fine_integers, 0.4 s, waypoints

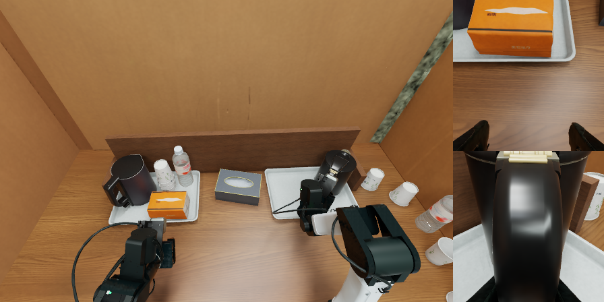R 421 -338 108, 70 -64 -33, -67 -74 2, 27. L 216 233 153, 71 1 -70, 1 -100 0, 54. Camera -43 31 820, 69 0 -73, -2 -100 -2
42073,-33808,10833,21133,-7984,14975,2709,21643,23324,15285,-28968,-154,-12111,5399

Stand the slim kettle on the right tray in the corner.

39146,-37529,11031,23956,-3259,17107,1406,21656,23314,15281,-28971,-134,-12106,5374
